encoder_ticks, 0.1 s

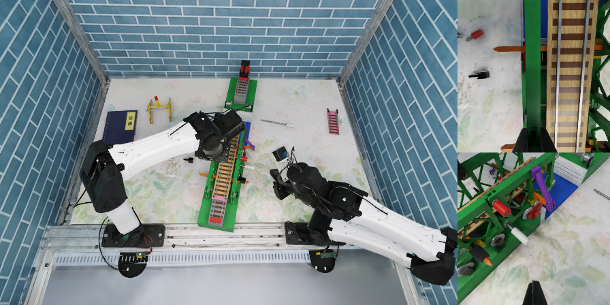R joints 58 30 29 -40 19 17, 162 -151 167, 65 44 -62, 54 -84 -2, 0. L joints -55 97 83 -63 -13 -43, 234 36 162, 31 -5 -95, -19 -98 -1, 12. Camera -171 13 890, 49 -3 -87, -1 -100 2
2708,2387,2379,1598,2268,2239,0,1424,3153,2995,1326,1900,1564,12

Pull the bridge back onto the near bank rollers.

2500,2355,2337,1680,1972,2007,0,1426,3154,2997,1328,1898,1565,0
